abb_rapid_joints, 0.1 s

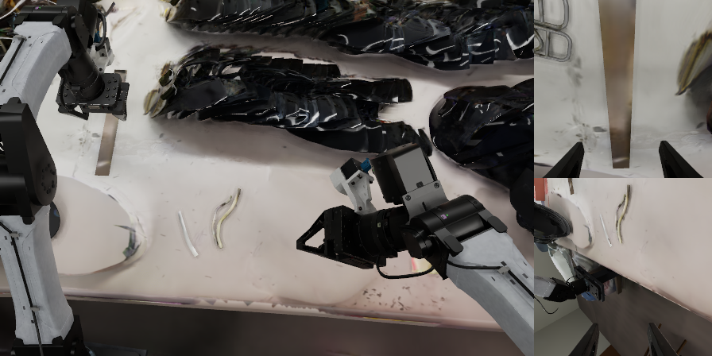R joints 31 81 57 -43 -39 35, 208 -52 151, -7 70 -71, 5 -71 -70, 46. L joints 8 133 113 -71 1 3, 443 359 49, -1 -1 -100, 8 -100 1, 70. Camera 10 -5 858, 39 5 -92, 12 -99 0
T_ROB_R: MoveAbsJ [31.0,80.7,56.5,-42.9,-39.2,34.5], vmax, fine, tool0;
T_ROB_R: g_MoveTo 46.4;
T_ROB_L: MoveAbsJ [7.9,132.8,113.0,-71.1,0.5,2.8], vmax, fine, tool0;
T_ROB_L: g_MoveTo 70.2;

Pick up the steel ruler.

T_ROB_R: g_MoveTo 46.3;
T_ROB_L: MoveAbsJ [8.1,133.5,112.9,-70.8,0.5,3.0], vmax, fine, tool0;
T_ROB_L: g_MoveTo 69.7;
